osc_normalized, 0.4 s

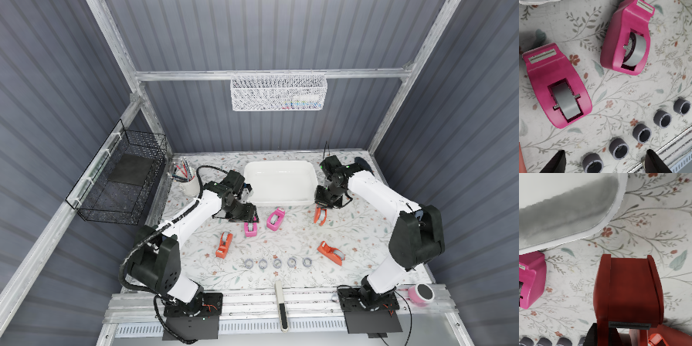R 314 -178 134, 9 19 -98, -28 -94 -21, 9. L 261 105 135, 4 -45 -89, -31 -85 42, 59. Camera -121 66 886, 63 0 -77, -2 -100 -1

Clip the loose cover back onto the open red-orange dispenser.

[0.004, -0.018, -0.187, -0.019, 0.196, -0.418, 1.00, 0.000, 0.000, 0.000, 0.000, 0.000, 0.000, -0.25]
